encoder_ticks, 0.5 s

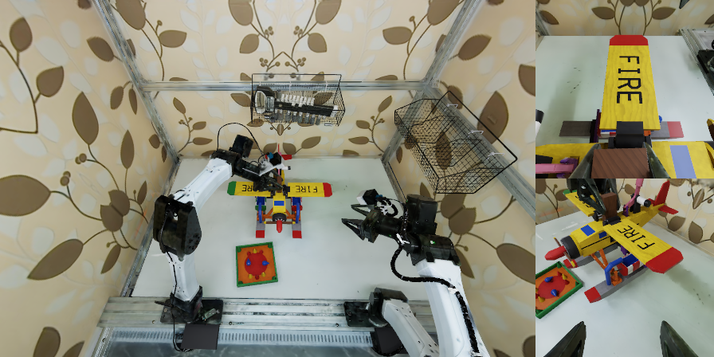R joints -7 45 47 -42 -49 -33, 231 -206 268, 59 69 -42, 76 -65 0, 59. L joints -21 110 100 -51 55 53, 368 11 250, -4 -86 -51, -100 3 3, 32. Camera -124 31 871, 64 3 -77, 2 -100 -2
1963,2559,2585,1569,1485,1675,59,1808,3300,3191,1470,2673,2648,32

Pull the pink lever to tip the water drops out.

1962,2561,2586,1563,1485,1670,60,1804,3366,3279,1469,2658,2633,0
